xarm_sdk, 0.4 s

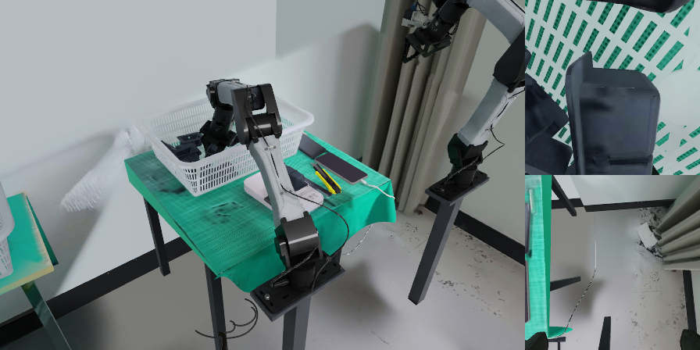R 267 -357 312, 47 -1 -88, -3 -100 0, 92. L 543 220 36, 29 16 -94, -75 -57 -33, 34. Camera -399 695 692, 66 -47 -58, -58 -81 0
right.set_servo_cartesian([267.1, -357.2, 311.6, -179.8, -28.0, -1.9])
right.set_gripper_position(850)
left.set_servo_cartesian([542.7, 220.0, 36.3, -160.9, -2.8, -53.9])
left.set_gripper_position(311)

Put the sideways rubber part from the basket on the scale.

right.set_servo_cartesian([267.2, -357.1, 311.6, -179.7, -28.1, -1.9])
left.set_servo_cartesian([518.7, 212.6, 122.9, -160.4, -3.4, -57.4])
left.set_gripper_position(0)
